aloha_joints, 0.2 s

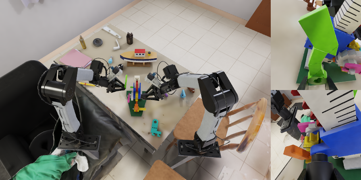R joints 24 105 56 -22 -64 -39, 250 -32 89, -24 87 -42, 89 2 -46, 36. L joints -9 107 54 -19 67 48, 305 101 84, -3 -93 -37, -93 -11 34, 25. Camera -189 0 857, 53 3 -85, 5 -100 -1
[-0.165, 1.860, 0.938, -0.323, 1.171, 0.842, 0.28, 0.422, 1.836, 0.972, -0.381, -1.110, -0.680, 0.39]

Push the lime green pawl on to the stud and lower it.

[-0.169, 1.820, 0.886, -0.241, 1.268, 0.858, 0.00, 0.422, 1.836, 0.972, -0.381, -1.110, -0.680, 0.00]
